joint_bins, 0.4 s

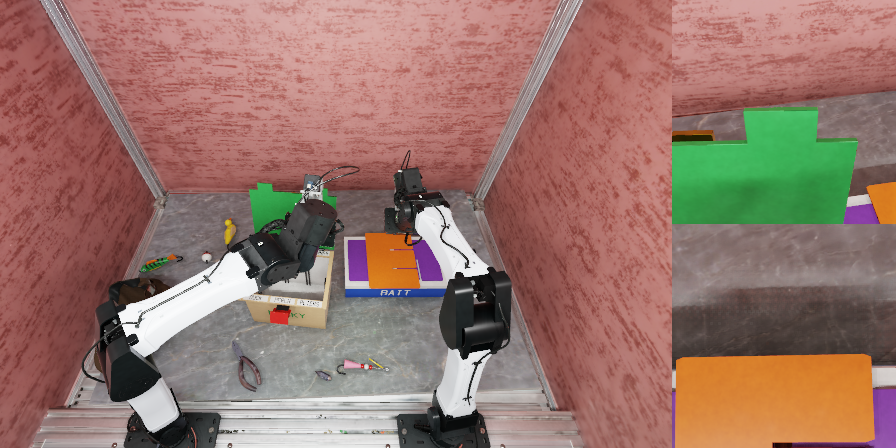R joints 9 108 98 -50 2 9, 470 -231 170, 50 3 -87, 1 -100 -3, 36. L joints -52 100 99 -29 -41 -20, 380 -17 328, 91 -12 -39, -14 -99 -1, 11. Camera -117 -56 892, 63 0 -77, 0 -100 1

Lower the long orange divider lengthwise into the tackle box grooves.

128 166 167 113 129 126 112 128 128 128 128 128 128 31
